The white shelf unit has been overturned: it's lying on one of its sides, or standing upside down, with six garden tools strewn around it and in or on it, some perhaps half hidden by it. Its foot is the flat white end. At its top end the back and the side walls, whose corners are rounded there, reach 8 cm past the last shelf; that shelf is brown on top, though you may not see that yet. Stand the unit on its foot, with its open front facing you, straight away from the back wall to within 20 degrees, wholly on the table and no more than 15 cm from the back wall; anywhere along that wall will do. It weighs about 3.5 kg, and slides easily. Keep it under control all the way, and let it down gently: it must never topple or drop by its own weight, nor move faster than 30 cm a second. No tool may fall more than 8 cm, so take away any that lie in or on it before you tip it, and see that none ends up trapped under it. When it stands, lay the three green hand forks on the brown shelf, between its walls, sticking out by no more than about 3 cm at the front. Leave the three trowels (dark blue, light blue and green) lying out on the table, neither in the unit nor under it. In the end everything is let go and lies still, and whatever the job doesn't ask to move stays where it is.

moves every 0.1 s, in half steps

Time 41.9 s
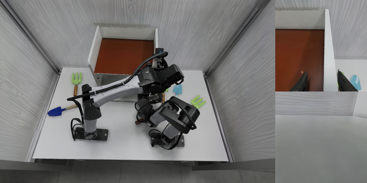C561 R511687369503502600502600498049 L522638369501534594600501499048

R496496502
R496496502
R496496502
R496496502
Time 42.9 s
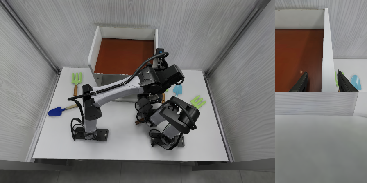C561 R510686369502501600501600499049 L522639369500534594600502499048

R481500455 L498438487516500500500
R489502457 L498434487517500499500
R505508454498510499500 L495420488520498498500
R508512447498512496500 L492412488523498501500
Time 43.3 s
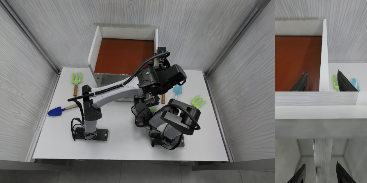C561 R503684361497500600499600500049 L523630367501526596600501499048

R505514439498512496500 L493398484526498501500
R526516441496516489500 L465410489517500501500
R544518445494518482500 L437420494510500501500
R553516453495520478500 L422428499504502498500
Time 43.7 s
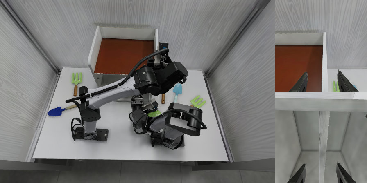C561 R502684352497501600502600499049 L521620365502519598600502498048

R564514465497522476500 L404438502501504493500
R575518477496522471500 L397458510495504493500
R581516482496522468500 L398478515490506494500
R564514486497516476500 L432490513490508497500
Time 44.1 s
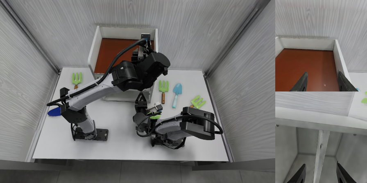C561 R509684348504503600514599497049 L506612366502519598600497499048

R560516488497514476500 L436502511488510498500
R561518487496514473500 L430510511487510500500
R567518486498516472500 L415510514485510496500
R554516488500514482500 L434500507490510494500
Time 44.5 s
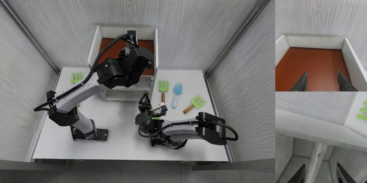C561 R516684346509504600526597494049 L494613369503524597600496499048

R555518491500514479500 L434500504490512494500
R559520492498514475500 L431508507488512495500
R566522490497516469500 L420512511487510497500
R555520494498514475500 L441506502490510497500
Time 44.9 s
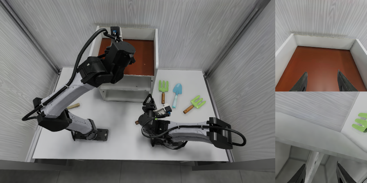C561 R522684345512504599534594492049 L481613371503528596600492499048

R555522497496516473500 L442506500491510495500
R558524500493516471500 L436512501490510497500
R563518503492516472500 L422514505487508497500
R547508503497514485500 L444508497490510497500
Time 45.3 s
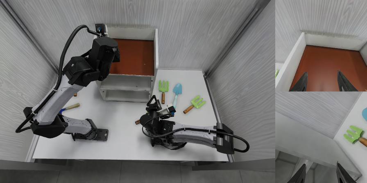C561 R530686345517506598547588487049 L468614373502531595599490502048

R539510507493510484500 L447508494491512495500
R538520508488508471500 L442514498490510497500
R541524511485508469500 L428516499488508498500
R530522507486504473500 L453510494493510496500
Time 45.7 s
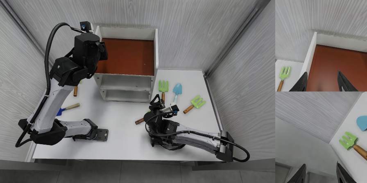C561 R535686346522508597552583481049 L455614374499535594599488506048

R526526509482502472500 L455512491494512498500
R524530512479500469500 L448518493491510498500
R524530515476500469500 L434520494491508498500
R517522511481498476500 L459514489494512498500
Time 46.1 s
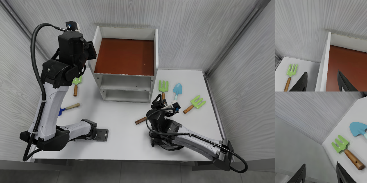C561 R539689348524515596562574473049 L442616375494538592598487512048

R512522513481494476500 L466524487494514498500
R514518514480494478500 L459532486494512498500
R514522517477492475500 L445538487494510498500
R508518512481492479500 L469522490498514499500
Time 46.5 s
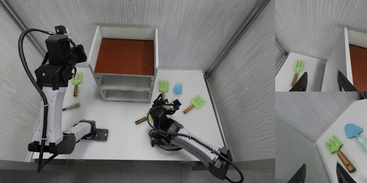C561 R542692350524522595569565467049 L431622374491543590598487517048

R504514514480490480500 L481528492498516499500
R507514514480490480500 L477540493498516499500
R511518518477490478500 L464554490497512500500
R505518512480490480500 L481538492500514500500
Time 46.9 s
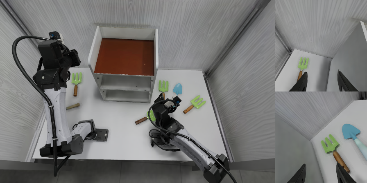C561 R544695352523529593575556464049 L422630373489547588597487519048

R502520513478486479500 L490540494500516500500
R504518514478486479500 L487546494502516501500
R507522516477484478500 L477562493499512502500
R502518513481486482500 L491546495499514502500
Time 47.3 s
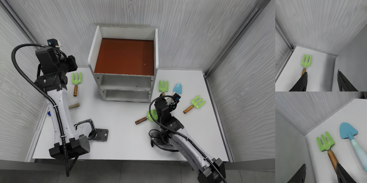C561 R545698353521537591581545463049 L416640373489550586597488520048

R501516514482484484500 L495548496499514502500
R503514515480484483500 L491552498502514501500
R506516518480484480500 L483568496500512503500
R501512514485484484500 L493550496502512501500
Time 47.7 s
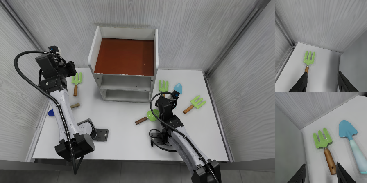C561 R546701355518545588587535465049 L411651373489553584597489520048

R501512514485484484500 L498550496500514503500
R504512517485484484500 L494552498503514503500
R507516519480482483500 L490570497500512503500
R505512515485486487500 L497552497500512503500
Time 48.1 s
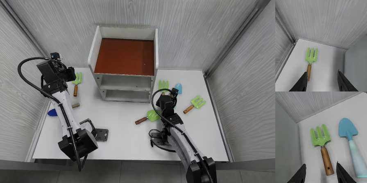C561 R547704357515552584591525468049 L407662373490555583598490519048

R503510515486482486500 L500552497500512503500
R503510518486482486500 L494554500503512505500
R509514521483482483500 L490574499500510503500
R507510516486484486500 L497556497500510500500
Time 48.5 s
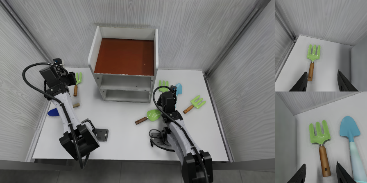C561 R548707358512559580595517473049 L404673373489557582598493518048

R506510518486484486500 L497558497500510500500
R506510521486482486500 L494562500500510503500
R509514523483482486500 L491578498499510502500
R509510518486486488500 L497560497499510502500
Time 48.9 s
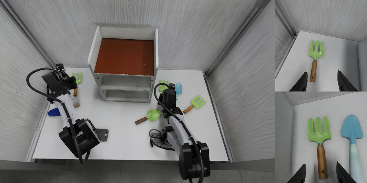C561 R548710361509566575598508480049 L401684373488559580598495518048

R506506518491486489500 L495560496499510502500
R507506519491486489500 L493560499500510503500
R510510519489486488500 L490576497499510502500
R510506516492490491500 L500562494498510499500
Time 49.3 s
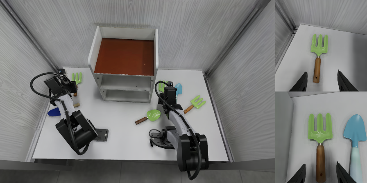C561 R548712362507571570599502487049 L398696373488561578598497518048

R508500512498494493500 L501556493500510500500
R508498509 L498548496502510501500
R509494511 L498552496500510500500
R509496511 L501546496500510500500
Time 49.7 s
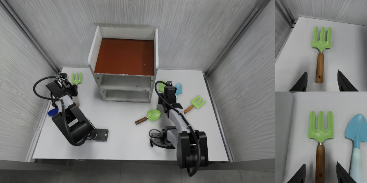C561 R548713363507572569599500490049 L395705372487563577599499517048

R511496509 L504534495503508500500
R508498506 L507522495504508498500
R505498504 L508518496504508498500
L507514498504508498500
